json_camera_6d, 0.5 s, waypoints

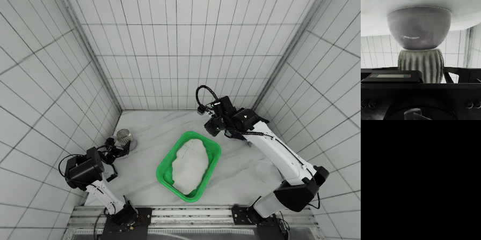R 145 27 661, -24 10 97, -69 69 -24, 34. L -368 130 816, 26 -69 67, -96 -22 14, 92. Camera 800, 0 -65 -76
{"right": {"position": [0.145, 0.027, 0.661], "rotation": [0.687, 0.719, 0.098, -0.686, 0.688, -0.237], "gripper": 0.034}, "left": {"position": [-0.368, 0.130, 0.816], "rotation": [-0.051, 0.686, 0.726, -0.964, -0.225, 0.145], "gripper": 0.092}}

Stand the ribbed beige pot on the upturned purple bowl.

{"right": {"position": [0.145, 0.026, 0.660], "rotation": [0.687, 0.720, 0.097, -0.686, 0.687, -0.240], "gripper": 0.034}, "left": {"position": [-0.374, 0.149, 0.789], "rotation": [-0.047, 0.690, 0.722, -0.964, -0.220, 0.148], "gripper": 0.092}}
